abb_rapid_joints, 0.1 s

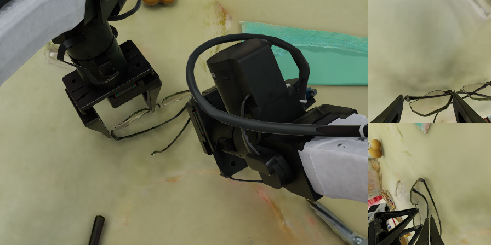R joints 33 106 59 -1 -1 92, 390 -21 51, 55 38 -74, -64 -37 -67, 0. L joints -21 136 115 -70 15 -51, 408 76 31, -11 -23 -97, 51 -85 14, 63. Camera 6 0 700, 51 0 -86, 0 -100 0
T_ROB_R: MoveAbsJ [32.9,106.3,58.7,-0.7,-0.6,92.5], vmax, fine, tool0;
T_ROB_R: g_MoveTo 0.0;
T_ROB_L: MoveAbsJ [-21.1,136.1,114.9,-70.4,15.2,-50.9], vmax, fine, tool0;
T_ROB_L: g_MoveTo 62.6;

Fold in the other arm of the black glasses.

T_ROB_R: MoveAbsJ [32.9,109.5,58.8,0.7,-0.7,91.9], vmax, fine, tool0;
T_ROB_L: MoveAbsJ [-21.0,134.8,116.8,-71.1,15.4,-50.9], vmax, fine, tool0;
T_ROB_L: g_MoveTo 57.7;
